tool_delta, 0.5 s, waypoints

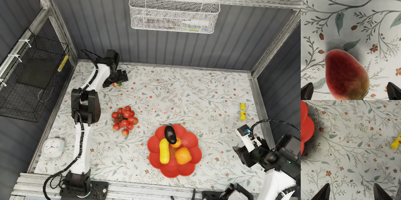R 376 729 247, -16 77 62, 86 -20 47, 58. L -187 861 667, 6 95 31, 96 -14 26, 96. Camera 905, 1 84 54, 100 -1 0

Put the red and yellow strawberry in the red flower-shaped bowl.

R500500500500500500501 L498497520501499502500
